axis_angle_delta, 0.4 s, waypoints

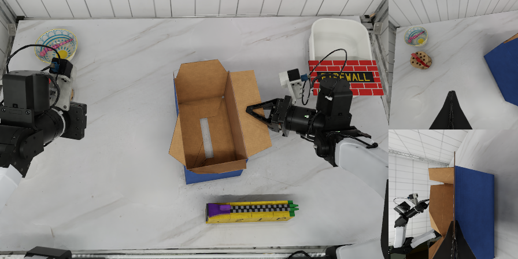R 354 -131 139, 37 88 -29, 6 -33 -94, 3. L 324 257 199, 62 -12 -77, -18 -98 1, 0. Camera -7 6 846, 40 0 -91, -1 -100 0

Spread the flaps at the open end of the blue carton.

right position: -0.2 -0.1 -0.6; rotation: 0.40 0.60 0.69 2.2; gripper: 4.2
left position: 0.0 0.0 0.0
